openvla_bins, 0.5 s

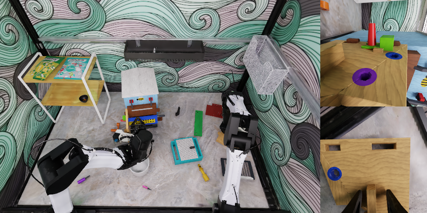R 376 154 987, 24 82 52, -58 55 -60, 36. L -105 80 882, -13 -62 77, -3 -78 -63, 49. Camera 885, 0 -65 -76

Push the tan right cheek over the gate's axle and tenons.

129 130 129 129 127 128 99 128 128 128 128 128 128 15
